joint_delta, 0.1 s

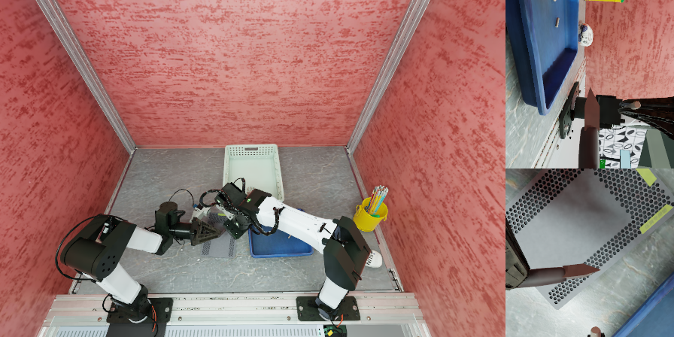R joints 53 97 79 -54 0 7, 228 -3 129, 19 25 -95, 73 -69 -4, 4. L joints -18 96 22 48 73 -66, 218 65 103, -5 -99 -13, 2 -14 99, 10. Camera -133 -58 888, 64 -1 -77, -1 -100 0

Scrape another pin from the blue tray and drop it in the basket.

R505505490518498449496 L500500500500500500490
